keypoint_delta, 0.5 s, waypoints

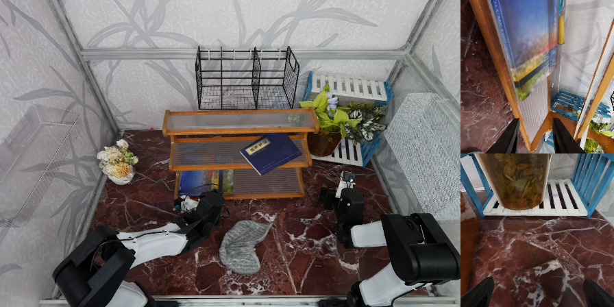R 382 813 504, 20 41 89, 98 -1 -21, 92. L -54 777 454, 15 51 85, 7 -86 50, 37. Camera 885, 0 77 64, 100 0 0

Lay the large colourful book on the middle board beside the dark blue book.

R500500500 L468519535496546479492526468
